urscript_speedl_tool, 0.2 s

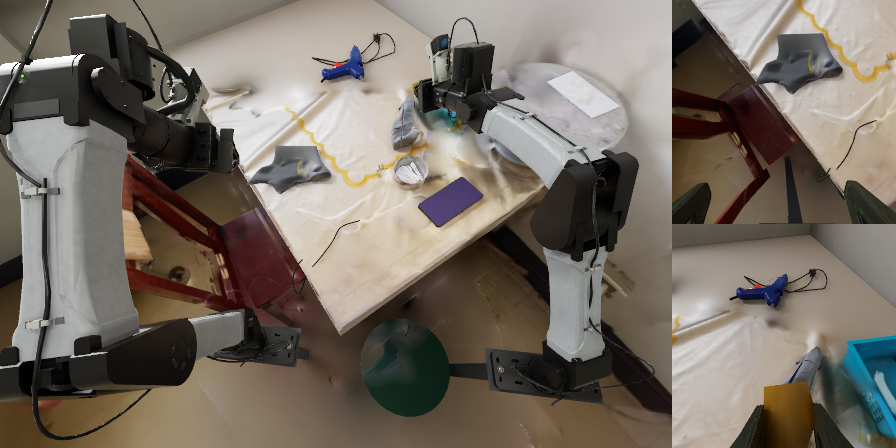R 201 487 638, -28 45 84, 95 -1 32, 36. L -239 368 324, 4 88 47, 100 0 -8, 92. Camera 675, -4 89 46, 100 5 0

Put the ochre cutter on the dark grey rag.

speedl(in_tool([-0.100, -0.387, 0.112, 0.47, 0.03, -0.25]), a=5) # right
rq_move(191) # right
speedl(in_tool([0.000, 0.000, 0.000, 0.00, 0.00, 0.00]), a=5) # left
rq_move(0) # left
